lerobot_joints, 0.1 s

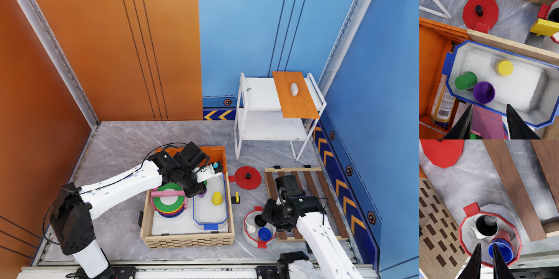R joints 7 52 37 -59 -9 38, 171 -257 102, 26 19 -95, -46 -84 -29, 15. L joints -49 100 83 -49 4 23, 269 -15 160, 24 -35 -90, -93 -34 -12, 44. Camera -140 -52 891, 65 0 -76, -1 -100 -1
{"right_j1.pos": 7.1, "right_j2.pos": 52.0, "right_j3.pos": 37.4, "right_j4.pos": -59.3, "right_j5.pos": -9.5, "right_j6.pos": 37.7, "right_grip.pos": 15, "left_j1.pos": -48.8, "left_j2.pos": 99.6, "left_j3.pos": 83.5, "left_j4.pos": -48.8, "left_j5.pos": 3.8, "left_j6.pos": 22.5, "left_grip.pos": 45}

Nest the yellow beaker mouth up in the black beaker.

{"right_j1.pos": 7.1, "right_j2.pos": 52.0, "right_j3.pos": 37.4, "right_j4.pos": -59.3, "right_j5.pos": -9.5, "right_j6.pos": 37.7, "right_grip.pos": 15, "left_j1.pos": -50.2, "left_j2.pos": 105.0, "left_j3.pos": 89.4, "left_j4.pos": -53.6, "left_j5.pos": 5.8, "left_j6.pos": 24.7, "left_grip.pos": 44}
